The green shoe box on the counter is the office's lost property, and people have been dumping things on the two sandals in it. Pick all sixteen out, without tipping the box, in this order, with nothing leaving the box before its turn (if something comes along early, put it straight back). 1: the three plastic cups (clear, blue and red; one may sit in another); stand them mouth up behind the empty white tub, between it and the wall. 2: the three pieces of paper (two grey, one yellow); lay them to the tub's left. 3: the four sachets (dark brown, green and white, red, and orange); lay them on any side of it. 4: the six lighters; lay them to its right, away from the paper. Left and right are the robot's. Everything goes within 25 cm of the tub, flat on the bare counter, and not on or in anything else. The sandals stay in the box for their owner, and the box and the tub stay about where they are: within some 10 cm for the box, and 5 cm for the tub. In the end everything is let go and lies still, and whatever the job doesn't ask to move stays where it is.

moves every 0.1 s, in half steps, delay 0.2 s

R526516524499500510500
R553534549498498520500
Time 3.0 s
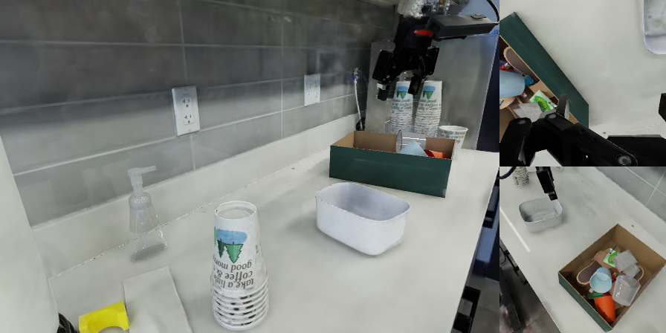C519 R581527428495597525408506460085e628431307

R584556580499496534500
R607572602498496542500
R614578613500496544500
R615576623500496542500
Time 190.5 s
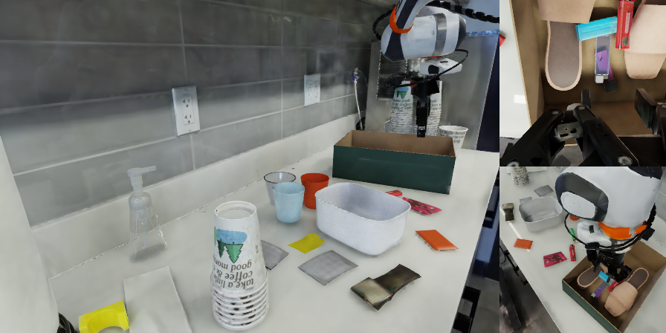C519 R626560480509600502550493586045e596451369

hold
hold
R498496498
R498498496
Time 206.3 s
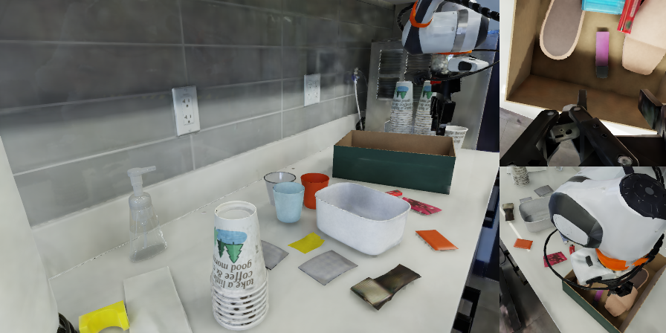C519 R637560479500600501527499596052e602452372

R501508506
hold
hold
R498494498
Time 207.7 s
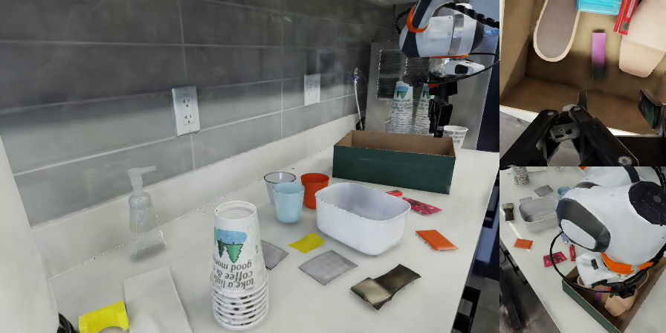C519 R637562481500600500527500596050e602455375

R487654515
R499646514503496494500
R509628513503496494500
R513594511503496494500
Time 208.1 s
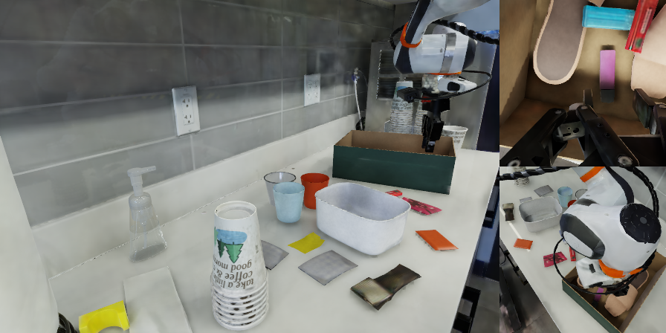C519 R632579481497600498528502596042e601460379

R513570511504496496500
R511550511504494496500
R511542511506494497500
R511530513506494497500
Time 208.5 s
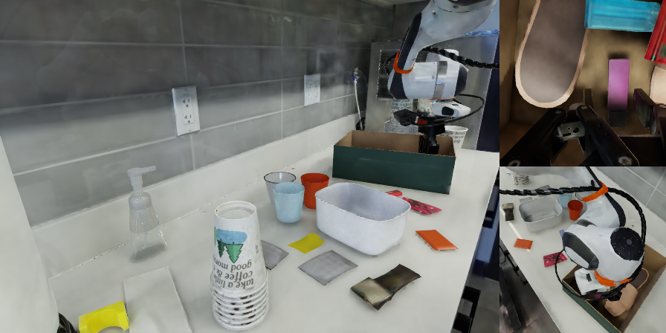C519 R633591480499600498529503596042e599466383

R511522513504496498500
R511516511504496496500
R509514513504496496500
R509512513504494496500
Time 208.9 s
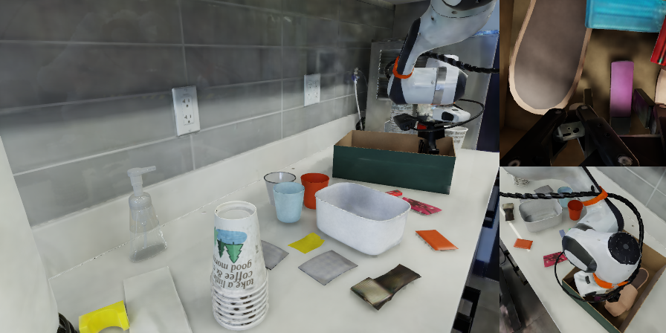C519 R633593480498600498529502596042e600467384

R509512513504494496500
R509512511504496498500
R507510507
R505508506
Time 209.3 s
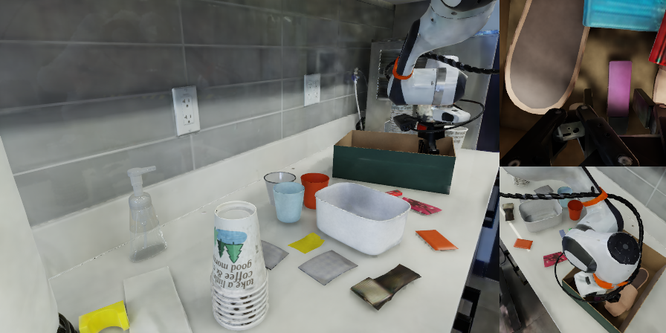C519 R634594481499600499527501596042e599467384

R502502504
hold
hold
hold
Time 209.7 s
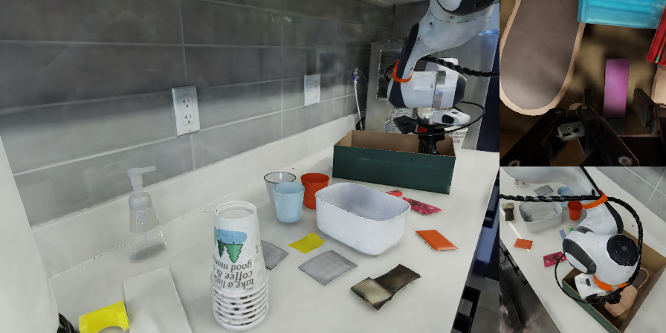C519 R634595482500600500527500596042e599468385

hold
hold
R498500498500500500460
R498498498500500500460
R498498498500500500462
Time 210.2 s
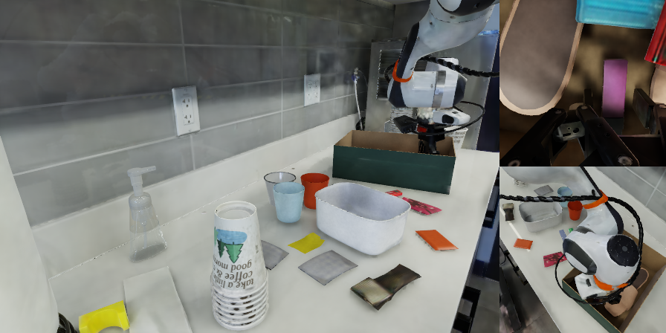C519 R634595482500600500527500596039e600468385

R500500496500500500471
R500502496498500500479
R500502496498500500479
R500502496498500500479
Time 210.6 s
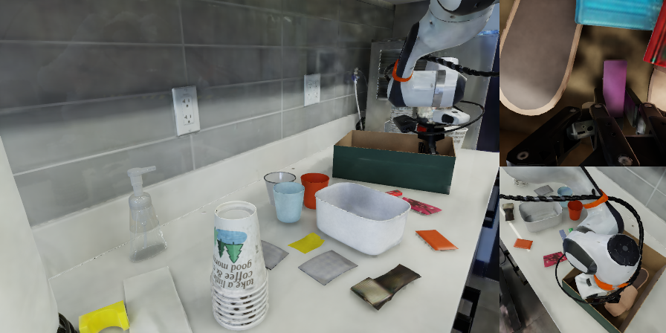C519 R634594482500600500527500596021e600468385

R500502496
R500502496
R500502496
R500502496
R500484496
R500466496
R500424496
R500382496
R500342496
R497322494
R495340490
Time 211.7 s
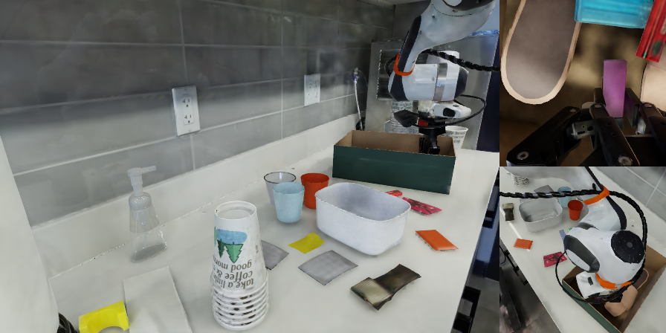C519 R635585483500600500525500597021e600464382

R495368486
R497418486
R499456486500504496490
R501480488497504494490
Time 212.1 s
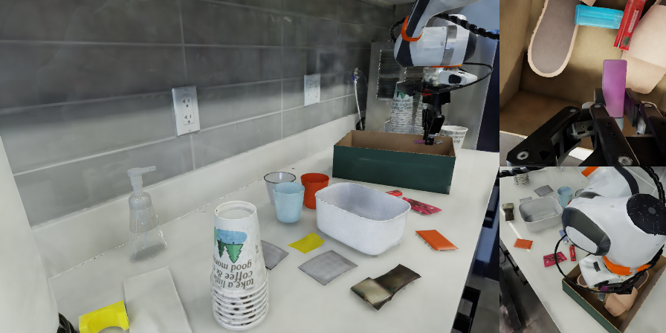C519 R634565483498600501525500597021e602456376

R503488488497504494490
R503488488497504494490
R505488489500504496490
R503488492
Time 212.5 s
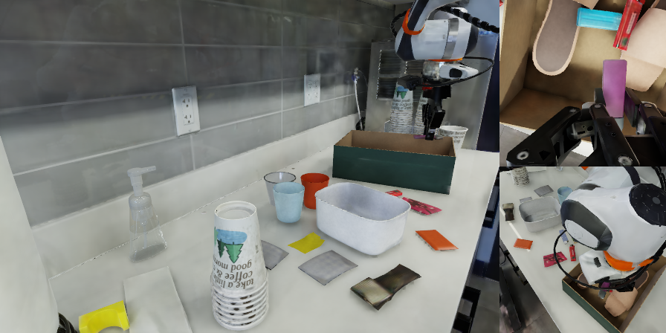C519 R634564483499600500525500597021e602455375

R501490492
R499492494
R498494496
R498496498
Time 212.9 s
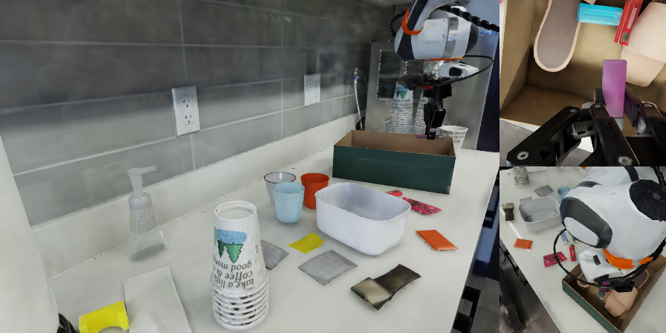C519 R634563482500600500526500596021e601454374

hold
hold
hold
hold
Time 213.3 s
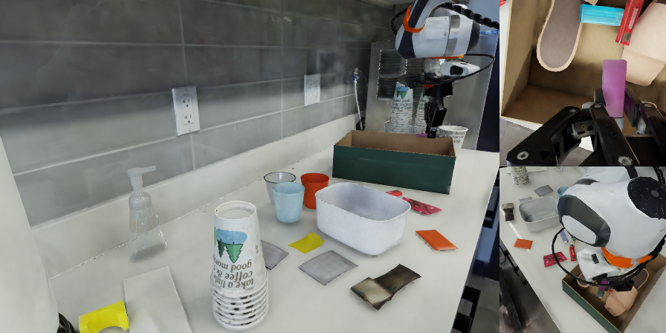C519 R634562481500600500527500596021e601453373

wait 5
R489502467500488498490
R477504430500476498490
R460502383500460500490
R449498346500448504490
R442496323501442506490
